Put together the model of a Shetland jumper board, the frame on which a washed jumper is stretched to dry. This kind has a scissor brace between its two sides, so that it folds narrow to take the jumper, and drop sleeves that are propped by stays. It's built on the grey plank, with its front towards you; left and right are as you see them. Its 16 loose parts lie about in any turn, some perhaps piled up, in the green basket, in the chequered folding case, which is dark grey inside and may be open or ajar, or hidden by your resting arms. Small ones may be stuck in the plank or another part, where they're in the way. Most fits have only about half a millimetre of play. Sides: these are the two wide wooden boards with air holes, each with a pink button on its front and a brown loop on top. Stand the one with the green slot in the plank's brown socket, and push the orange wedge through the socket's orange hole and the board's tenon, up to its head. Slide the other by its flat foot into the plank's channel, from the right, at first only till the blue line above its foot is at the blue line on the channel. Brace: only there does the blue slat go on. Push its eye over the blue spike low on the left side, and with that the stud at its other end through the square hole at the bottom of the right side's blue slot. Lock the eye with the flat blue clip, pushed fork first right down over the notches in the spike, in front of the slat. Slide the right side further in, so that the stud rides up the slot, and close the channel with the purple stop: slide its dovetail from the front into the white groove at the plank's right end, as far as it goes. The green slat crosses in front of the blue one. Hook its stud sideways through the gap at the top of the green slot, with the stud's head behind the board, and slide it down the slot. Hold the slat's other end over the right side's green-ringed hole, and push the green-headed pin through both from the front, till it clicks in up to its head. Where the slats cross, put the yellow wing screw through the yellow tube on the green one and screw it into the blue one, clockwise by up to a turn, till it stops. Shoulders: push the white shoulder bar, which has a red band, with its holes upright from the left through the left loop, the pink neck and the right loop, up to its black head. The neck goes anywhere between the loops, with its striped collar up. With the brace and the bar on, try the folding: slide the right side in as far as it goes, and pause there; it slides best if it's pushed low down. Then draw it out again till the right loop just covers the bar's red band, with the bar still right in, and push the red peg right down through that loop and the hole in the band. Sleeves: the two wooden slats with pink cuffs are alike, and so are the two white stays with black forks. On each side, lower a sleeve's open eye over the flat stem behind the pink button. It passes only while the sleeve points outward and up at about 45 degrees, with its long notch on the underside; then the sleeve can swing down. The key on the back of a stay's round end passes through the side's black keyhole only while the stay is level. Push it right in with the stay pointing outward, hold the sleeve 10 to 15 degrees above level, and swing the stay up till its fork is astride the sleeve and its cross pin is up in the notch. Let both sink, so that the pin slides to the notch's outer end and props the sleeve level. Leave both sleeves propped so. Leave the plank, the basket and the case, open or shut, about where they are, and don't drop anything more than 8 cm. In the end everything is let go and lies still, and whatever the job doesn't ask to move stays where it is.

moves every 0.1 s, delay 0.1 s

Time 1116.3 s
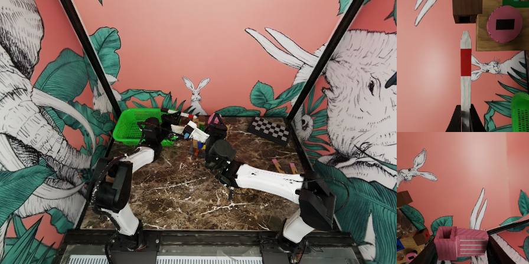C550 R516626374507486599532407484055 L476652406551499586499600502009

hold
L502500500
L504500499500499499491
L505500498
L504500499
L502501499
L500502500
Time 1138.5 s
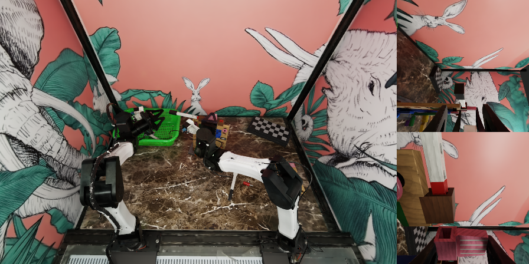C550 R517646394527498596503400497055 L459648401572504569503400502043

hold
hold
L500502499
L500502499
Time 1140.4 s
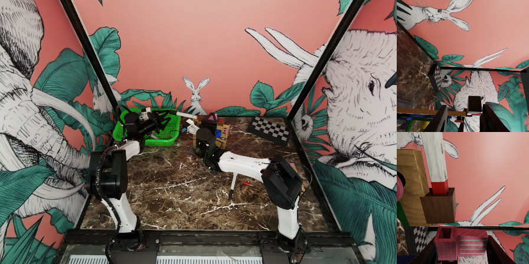C550 R517646394527498596503400497055 L465653406575503567499400505043

L504490509503499500500
L504491509
L502493508
L501493506
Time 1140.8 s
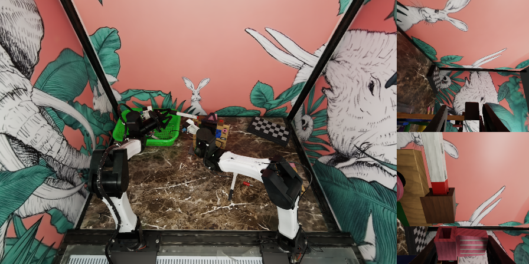C550 R517646394527498596503400497055 L467653408574502567499400504043

L500492505
L500491505
L500491504
L500492504
L500494503
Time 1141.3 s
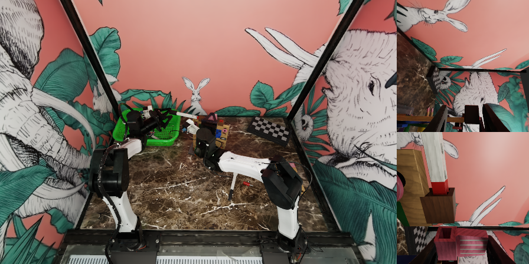C550 R517646394527498596503400497055 L467651409574501567499400502043

L500497502
hold
hold
hold
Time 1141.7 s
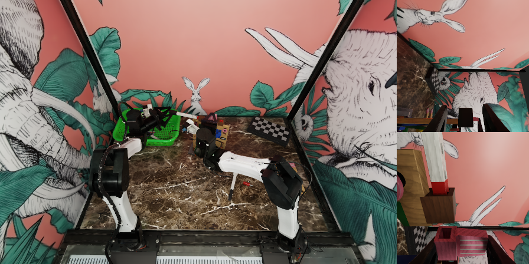C550 R517646394527498596503400497055 L467651409574501567499400502043

L500500500500500500495
L500500500500500500495
L500500500500500500492
L500500500500500500492
L500500500500500500492
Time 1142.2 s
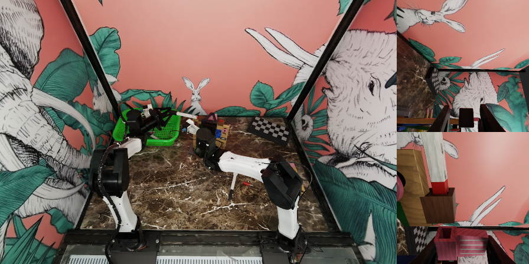C550 R517646394527498596503400497055 L467651409574501567499400502035

L500500500500500500492
L500500500500500500492
L500500500500500500492
L500500500500500500492
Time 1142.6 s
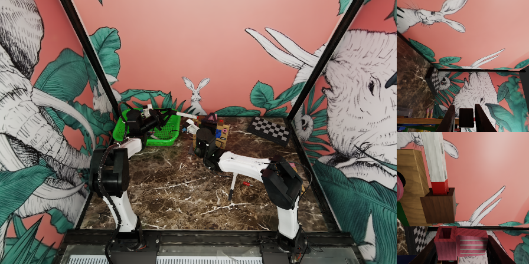C550 R517646394527498596503400497055 L467651409574501567499400502023

L500500500500500500492
L500500500500500500492
L500500500500500500493
L500500500500500500495
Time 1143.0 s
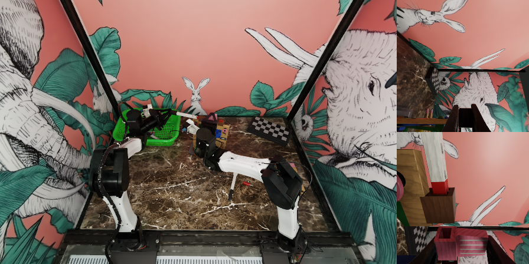C550 R517646394527498596503400497055 L467651409574501567499400502015

L500500500500500500495
L500500500500500500506
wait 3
L500499499
L500498499501500501500
L499498498
L499497497502499502500
L498496497502499502500
L497495496502499503500
L496495496503499503500
L496494495503499503500
L497494495503499503500
L498494495503499503500
L498494495503499503500
L498494495503499503500
L498494495503499503500
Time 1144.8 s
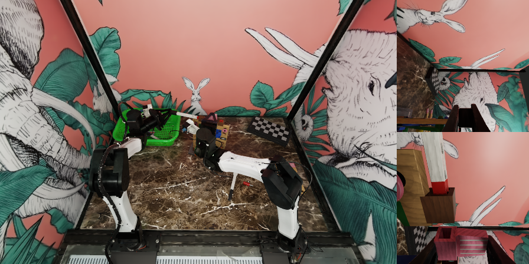C550 R517646394527498596503400497055 L467650409574501567500400501015

L498495495502499503500
L499497496
L499499497
L500501498
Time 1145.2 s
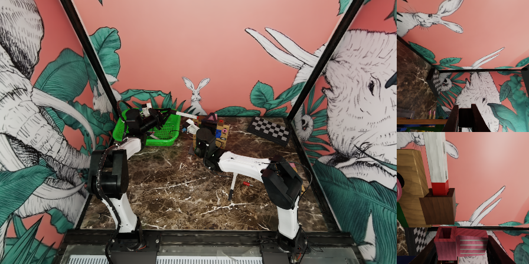C550 R517646394527498596503400497055 L467649408573501568503400498015

hold
hold
hold
hold
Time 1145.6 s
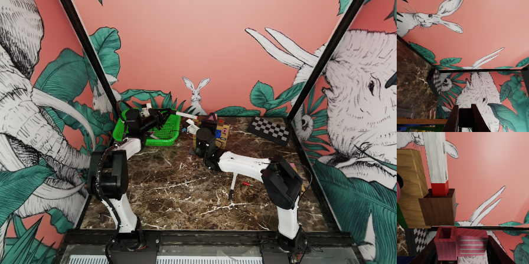C550 R517646394527498596503400497055 L467649408573501568503400499015

R498500500500500500509
R496500499
R495500499
R494500500
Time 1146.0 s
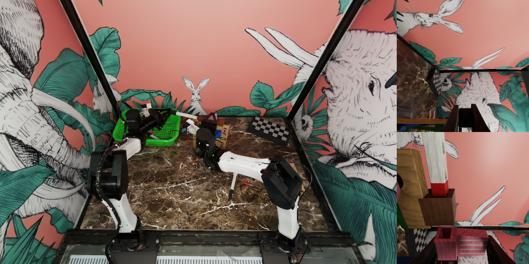C550 R517646394527498596503400497056 L467649408573501568503400499015

R494501501
R493503501
R493506501
R492507501
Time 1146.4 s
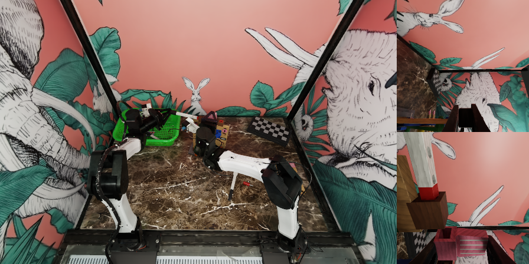C550 R517644395527497596504400496056 L467649408573501568503400499015

R492507501
R492505500
R493505499
R494505499
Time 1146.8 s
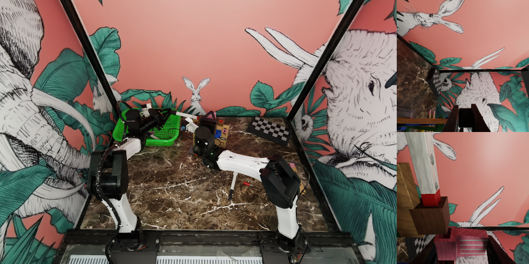C550 R516645395527497596504400496056 L467649408573501568503400499015

R494506499
R494506499
R494506498
R496504498
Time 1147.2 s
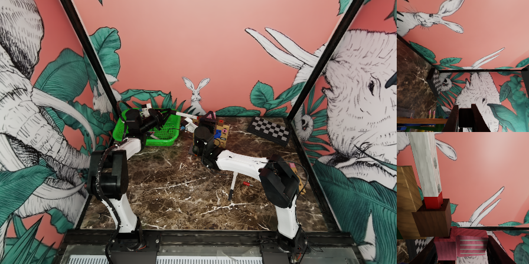C550 R515646395527498596503400497056 L467649408573501568503400499015

R498501499
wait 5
L503500499
L505500499
L505500499
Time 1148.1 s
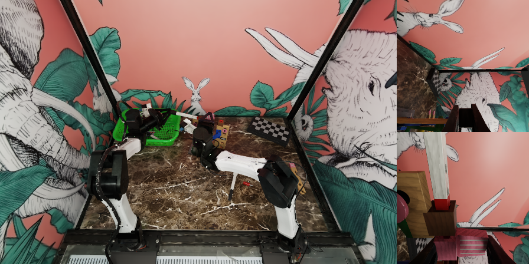C550 R514646395527498596503400497056 L467649408573501568503400499015

L505500498
L505500498
L506499498
L507499498
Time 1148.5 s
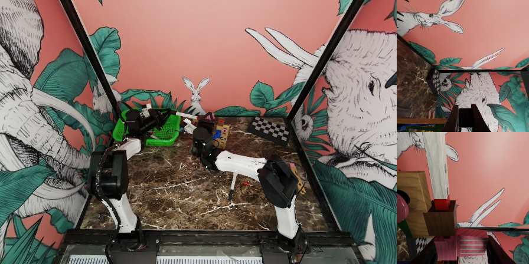C550 R514646395527498596503400497056 L467649408573501569502400499015

L508499497
L508499497
L509499497
L509498496
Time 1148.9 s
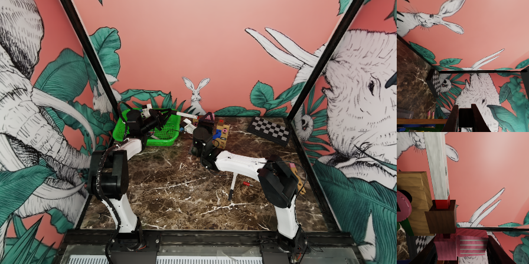C550 R514646395527498596503400497056 L467649408572501569502400500015

L509498496501502501500
L509498496
L508498496
L507498496
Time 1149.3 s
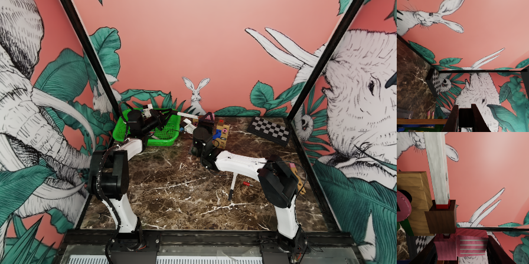C550 R514646395527498596503400497056 L468649408572501569502400500015

L506498497
L506498497
L506498497
L505498497
L503498497
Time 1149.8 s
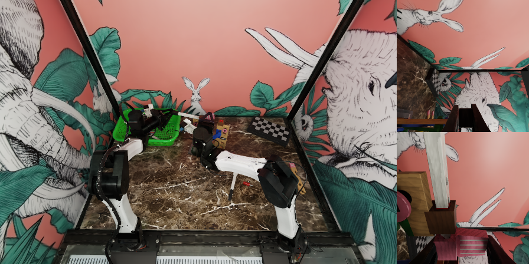C550 R514646395527498596503400497056 L469649408573501569502400499015

L502498497
L502499498
L502499498
L502500499
